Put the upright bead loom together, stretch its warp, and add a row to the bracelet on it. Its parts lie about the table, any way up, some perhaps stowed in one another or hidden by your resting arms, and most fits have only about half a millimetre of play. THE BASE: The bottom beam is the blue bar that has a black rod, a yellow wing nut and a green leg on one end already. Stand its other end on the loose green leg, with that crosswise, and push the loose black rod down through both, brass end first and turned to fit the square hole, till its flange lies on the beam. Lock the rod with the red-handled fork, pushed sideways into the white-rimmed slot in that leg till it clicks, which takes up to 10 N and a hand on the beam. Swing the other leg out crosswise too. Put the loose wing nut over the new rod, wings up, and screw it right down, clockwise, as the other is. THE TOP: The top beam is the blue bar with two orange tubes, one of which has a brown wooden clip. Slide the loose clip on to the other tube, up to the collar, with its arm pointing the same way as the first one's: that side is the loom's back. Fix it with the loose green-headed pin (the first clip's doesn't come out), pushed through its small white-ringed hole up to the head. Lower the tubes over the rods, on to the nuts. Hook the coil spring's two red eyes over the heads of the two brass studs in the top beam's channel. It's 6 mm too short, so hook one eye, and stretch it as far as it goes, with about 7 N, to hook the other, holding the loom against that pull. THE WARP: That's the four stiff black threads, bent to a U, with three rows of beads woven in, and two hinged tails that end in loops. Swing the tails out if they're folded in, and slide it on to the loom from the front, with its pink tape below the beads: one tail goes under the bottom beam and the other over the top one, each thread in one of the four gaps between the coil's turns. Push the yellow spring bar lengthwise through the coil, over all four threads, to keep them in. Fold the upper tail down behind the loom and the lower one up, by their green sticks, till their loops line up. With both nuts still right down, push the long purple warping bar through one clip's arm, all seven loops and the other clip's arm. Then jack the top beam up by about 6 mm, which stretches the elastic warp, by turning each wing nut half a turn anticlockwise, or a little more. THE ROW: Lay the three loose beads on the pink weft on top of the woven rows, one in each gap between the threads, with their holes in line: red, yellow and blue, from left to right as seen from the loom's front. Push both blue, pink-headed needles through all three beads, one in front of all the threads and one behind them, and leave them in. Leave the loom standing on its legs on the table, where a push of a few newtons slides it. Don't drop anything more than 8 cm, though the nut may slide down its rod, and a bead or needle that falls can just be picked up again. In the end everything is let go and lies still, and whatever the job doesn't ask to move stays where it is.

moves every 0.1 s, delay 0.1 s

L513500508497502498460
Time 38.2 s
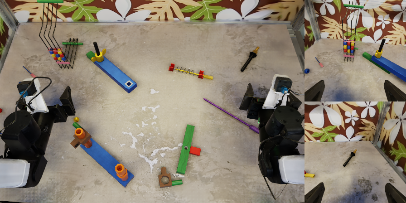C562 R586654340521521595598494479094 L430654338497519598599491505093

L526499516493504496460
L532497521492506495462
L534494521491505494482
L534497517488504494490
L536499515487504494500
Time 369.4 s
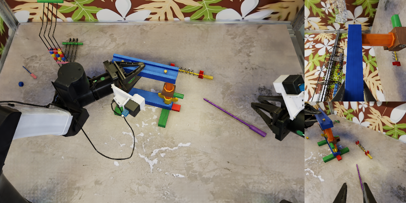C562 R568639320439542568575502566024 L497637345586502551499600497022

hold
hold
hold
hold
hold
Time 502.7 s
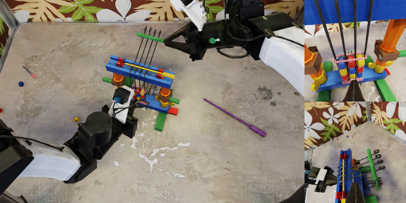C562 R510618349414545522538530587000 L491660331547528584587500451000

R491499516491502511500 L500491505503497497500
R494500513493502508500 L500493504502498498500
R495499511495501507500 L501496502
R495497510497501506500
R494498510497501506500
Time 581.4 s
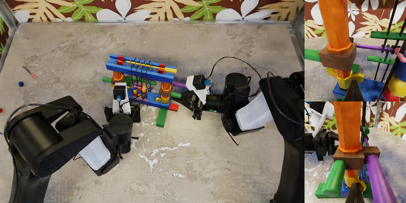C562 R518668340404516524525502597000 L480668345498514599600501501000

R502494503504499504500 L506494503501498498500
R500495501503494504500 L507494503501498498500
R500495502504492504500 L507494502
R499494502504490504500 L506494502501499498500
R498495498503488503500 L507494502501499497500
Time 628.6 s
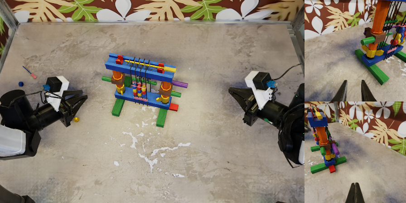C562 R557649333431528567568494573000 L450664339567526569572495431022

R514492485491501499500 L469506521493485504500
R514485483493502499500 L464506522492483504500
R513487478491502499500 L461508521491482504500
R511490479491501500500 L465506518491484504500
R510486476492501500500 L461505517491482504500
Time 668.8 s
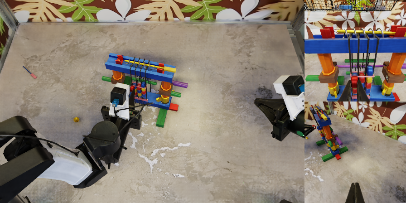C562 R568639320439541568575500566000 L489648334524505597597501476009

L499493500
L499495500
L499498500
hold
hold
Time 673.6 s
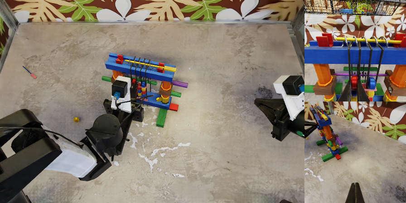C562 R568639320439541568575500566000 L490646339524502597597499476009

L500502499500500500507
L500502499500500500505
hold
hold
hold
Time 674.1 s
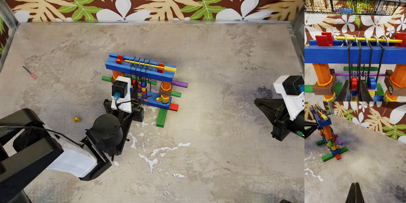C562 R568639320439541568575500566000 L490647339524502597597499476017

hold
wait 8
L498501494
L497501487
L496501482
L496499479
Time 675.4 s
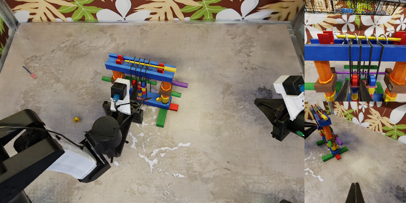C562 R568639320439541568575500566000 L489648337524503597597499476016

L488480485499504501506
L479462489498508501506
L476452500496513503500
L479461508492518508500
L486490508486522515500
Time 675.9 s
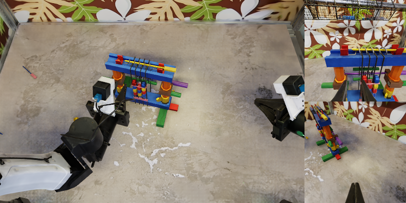C562 R568639320439541568575500566000 L480636333528503596596499472022

L492508504482526518500
L493517497482528517500
L491518492483529516500
L490516488485529514500
L489513486487529512500
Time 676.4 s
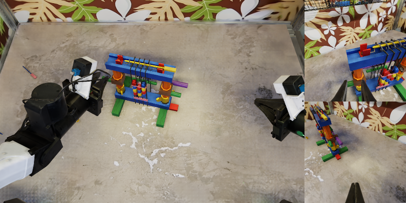C562 R568639320439541568575500566000 L469638338544527585587509452022

L487512484488529511500
L485513482489529510500
L485517481489530510500
L484522479488530509500
L482525477488529509500
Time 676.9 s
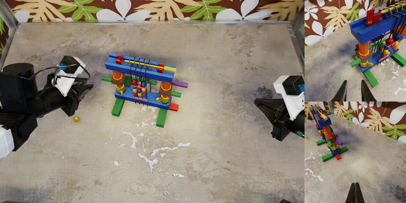C562 R568639320439541568575500566000 L458646337558549565570510430022

L481524476489528508500
L490514479494522505500
L490514478494522504500
L486515478494522505500
L487510484495518503500
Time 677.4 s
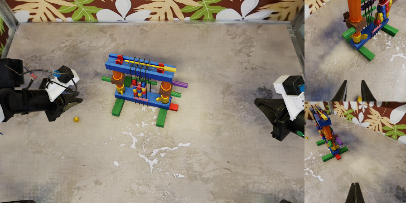C562 R568639320439541568575500566000 L448658332564564541550505414022

L485512483494517503500
L489510480494517502500
L487510483494516502500
L490506485496512501500
L492504486497510501500
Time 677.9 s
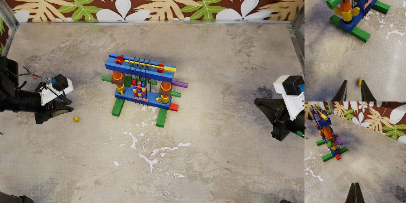C562 R568639320439541568575500566000 L441666329565572524534501406022

L493502487497508501500
L492502490497506501500
L492501492497505501500
L493500492497504500500
L494500493497503500500
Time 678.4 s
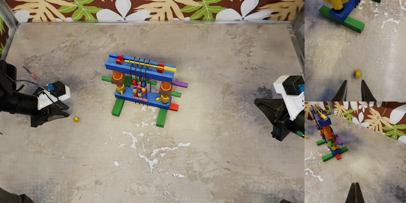C562 R568639320439541568575500566000 L437670326565574518526500404022

L494500493497503500500
L495500493497503500500
L496497494497502499500
L498495495497501499500
L500493495497501498500
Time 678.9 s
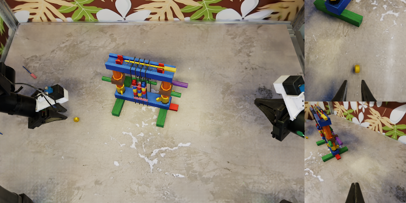C562 R568639320439541568575500566000 L435673325564575515523499403022

L501493495497500498500
L501493495497500498500
L501493495497500498500
L501494496
L501495498
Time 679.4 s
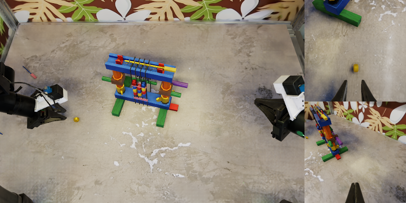C562 R568639320439541568575500566000 L435672325564575513523498403022

L501497498
L501498499
hold
hold
L501499501
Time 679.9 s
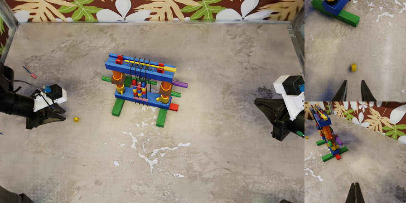C562 R568639320439541568575500566000 L435671324565575512523496403022

L501499501
L501499502
L501499501
L501499501
hold
L502502502
L503504502
L504506502
L505508501
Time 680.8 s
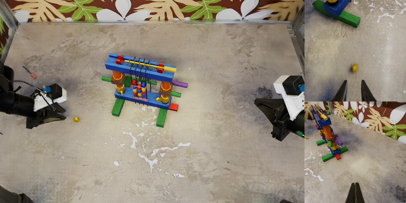C562 R568639320439541568575500566000 L435671325565575513523497403022

L506511500
L507512498
L509513497498500500500
L509514497
L508514497
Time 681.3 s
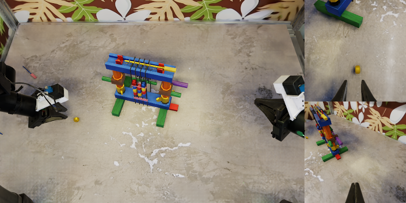C562 R568639320439541568575500566000 L436673326565575515523500403022

L507514498
L507515498
L508514498
L508514497
L508514497
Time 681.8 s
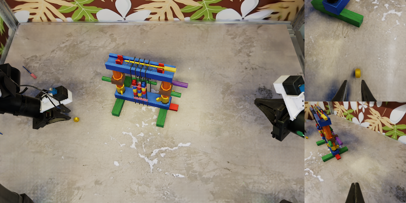C562 R568639320439541568575500566000 L437675326565575515523500403022

L507514497
L508515497
L508515497
L508514497
L506511497
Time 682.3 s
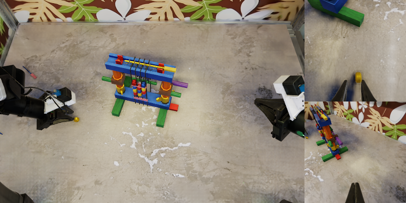C562 R568639320439541568575500566000 L439678327565575515523500403022

L505509496
L504508496
L504508495
L504508495
L503507495
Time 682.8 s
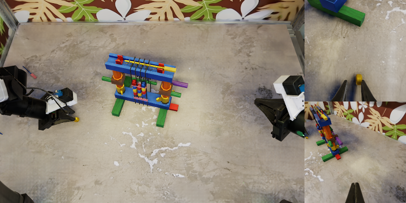C562 R568639320439541568575500566000 L440679327565575515523500403022

L502504497
hold
hold
hold
hold
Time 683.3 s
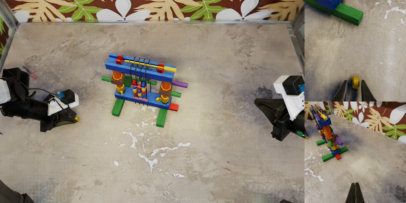C562 R568639320439541568575500566000 L440680326565575514523497403022

L500500499
L500500498
hold
hold
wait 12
L499499500501500500478
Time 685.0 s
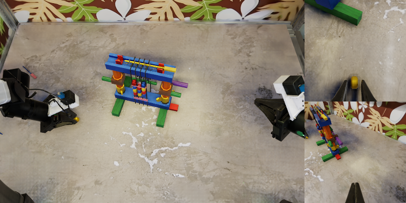C562 R568639320439541568575500566000 L441681325565575513523497403022

L499499500501500500478
L499499500501500500492
L499499501501500500492
L499499501501500500492
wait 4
L503479500503495497492
L507458499505490495492
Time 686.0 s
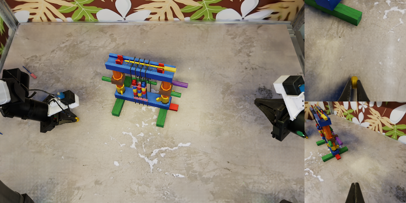C562 R568639320439541568575500566000 L441680325565575514523498403009

L516446497508485491492
L524445496510481487492
L533454493508479484492
L539459495508479483492
L541457501509478482492
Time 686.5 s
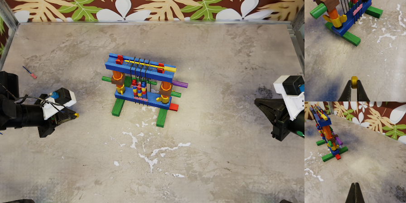C562 R568639320439541568575500566000 L448663320565567535540509409009

L541454506511477482492
L540455510511475483492
L538456513511473483492
L536458517511470483492
L533458519511468482492
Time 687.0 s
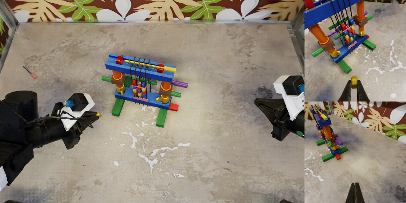C562 R568639320439541568575500566000 L468649314568549555557512419009

L530460522512466482492
L526460525514465481492
L511467526512470485492
L508471527512469484492
L510472527514469483492
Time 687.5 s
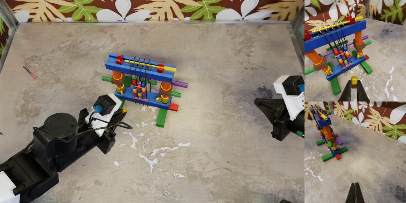C562 R568639320439541568575500566000 L484641314558535573575512435009

L518479526516470481492
L516482528517470479492
L503483533518471478492
L496480532517475478492
L493478529516480479492
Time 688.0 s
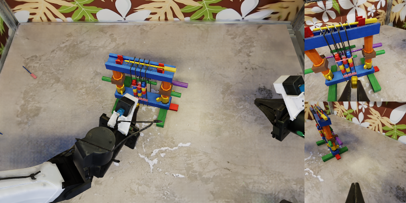C562 R568639320439541568575500566000 L492647321539523589590513458009

L494478523514484480492
L495477517512489483492
L498476516510491486492
L499476516508493488492
L500481518506494490492
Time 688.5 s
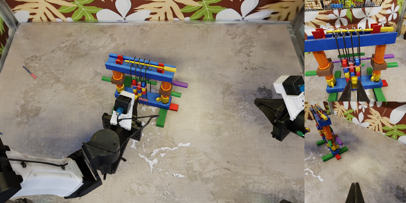C562 R568639320439541568575500566000 L491646326530510595595506470009

L500486517505494492492
L500490516504495493492
L501491515504495493492
L500491513504496494492
L500490511504496494492
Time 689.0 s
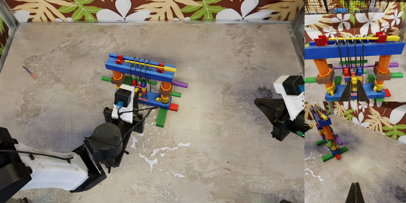C562 R568639320439541568575500566000 L492644330527507596596504473009

L500490508503497494492
L500491507503497494492
L500492507503497495492
L500492507503497495492
L499493506502497495492
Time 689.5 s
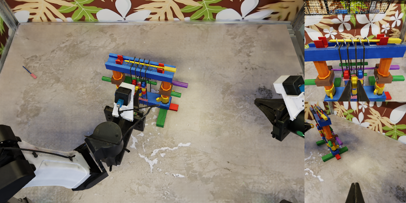C562 R568639320439541568575500566000 L492644332526506596596503473009

L498495504502498496492
L498497502
hold
hold
hold
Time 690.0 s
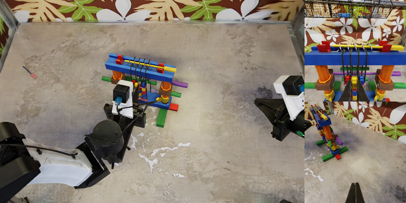C562 R568639320439541568575500566000 L492642333524502597597499476009

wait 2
L501501501
L502501502
L502502503
L502502504
L502503504
L502502504
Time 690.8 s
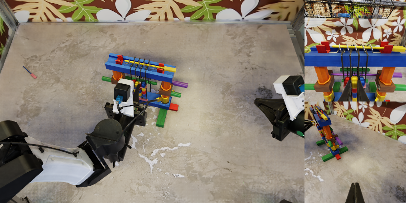C562 R568639320439541568575500566000 L492642334524502597597499476009

L502501502
hold
hold
hold
hold
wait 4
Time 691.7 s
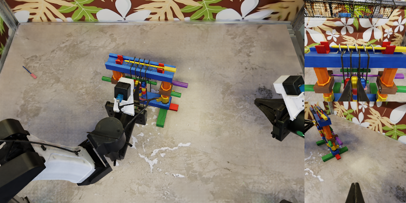C562 R568639320439541568575500566000 L492642335523502597597499477009

hold
hold
hold
hold
L500501500
L501501499500499500492
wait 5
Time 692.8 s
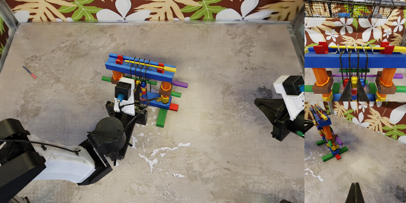C562 R568639320439541568575500566000 L492642335524502597597499476009

hold
hold
hold
hold
hold
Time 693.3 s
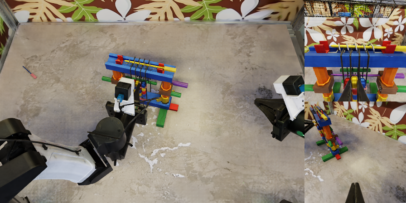C562 R568639320439541568575500566000 L492643335523503597597499477009

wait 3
L500499503
L501499506
L501500508
L501500509
L500500500
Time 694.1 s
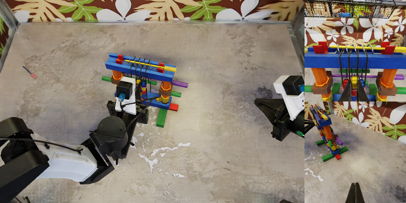C562 R568639320439541568575500566000 L493642336523502597597499477009

L500500500500500500492
hold
hold
hold
hold
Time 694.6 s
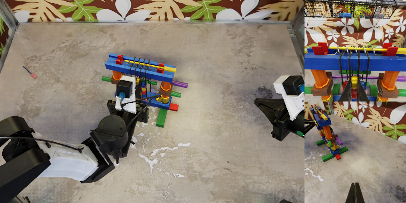C562 R568639320439541568575500566000 L493642336522502598598499478009

hold
L499501502
L499501505
L499501505
L501501504
L501501503
L501500503
L501500503
L501500503
L500500503
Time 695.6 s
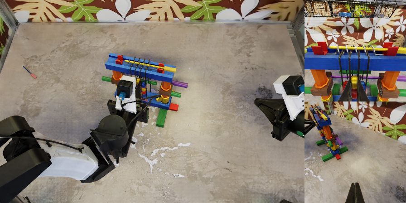C562 R568639320439541568575500566000 L493643337522502598598499478009

hold
hold
hold
hold
L500502500
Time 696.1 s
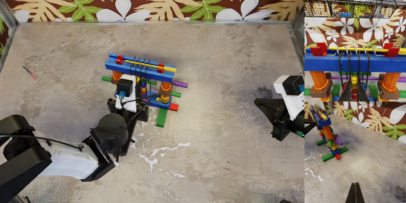C562 R568639320439541568575500566000 L493642337523502597597499477009

L500503500
L500504501
L500503501
hold
hold
hold
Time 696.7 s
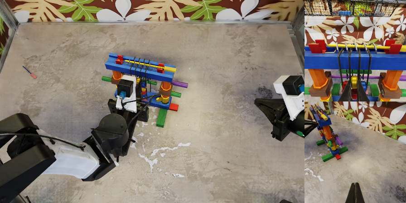C562 R568639320439541568575500566000 L493644338522502597597499478009

hold
L500500500500500500514
hold
hold
L499503500499500501492
L499504500499500501491
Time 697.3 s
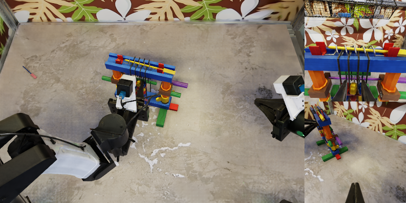C562 R568639320439541568575500566000 L493643338523501597597498477020

L499504500499500501494
L499503499
L499503499
L499502499
L499502499
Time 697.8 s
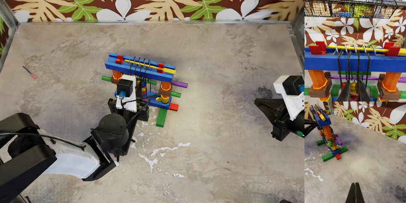C562 R568639320439541568575500566000 L493643338523501597597498477013

L499502499
L499502499
L499502499
L499502499
L499502499
L499502499
L499502499
L499502499
L499502500
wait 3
L499500495
L499500491
L499499492
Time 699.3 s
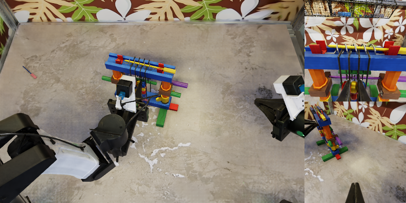C562 R568639320439541568575500566000 L493644337523502597597499477013

L500495492
L501487492503500496500
L501481491505500494500
L501479491505499494500
L501477491506499493500
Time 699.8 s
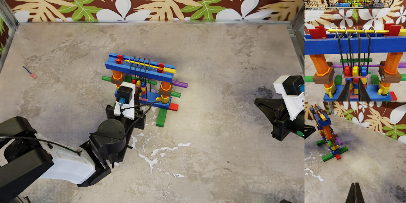C562 R568639320439541568575500566000 L491649334524508597597503476013

L501476491506499493500
L501478494506499493500
L501477497506498493500
L502477499506498493500
L503477499506499493500
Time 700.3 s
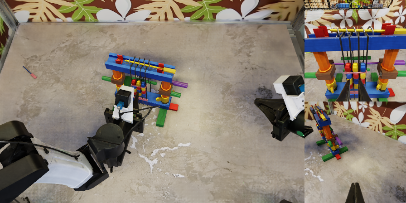C562 R568639320439541568575500566000 L491648332524508597597503476013

L503477499506499493500
L503478499506499493500
L503479500505499493500
L502484501504499494500
L502489501503500496500
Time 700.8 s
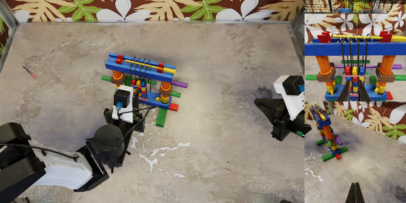C562 R568639320439541568575500566000 L491645331523505597597501477013

L502493502502500497500
L502496501
L502499501
hold
L501502500
